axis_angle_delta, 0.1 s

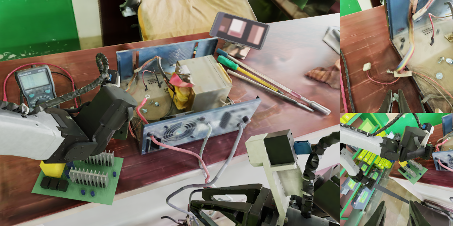R 6 -109 238, 64 68 -36, 47 -71 -53, 34. L 319 -24 36, 75 -27 -60, -35 -94 -1, 11. Camera -81 3 573, 55 -25 -80, -26 -96 12

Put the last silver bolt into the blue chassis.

right position: 0.0 0.0 0.0; rotation: 0.59 -0.11 -0.80 0.1; gripper: 3.5
left position: 0.0 0.1 0.1; rotation: 0.85 0.48 -0.21 0.2; gripper: 0.7
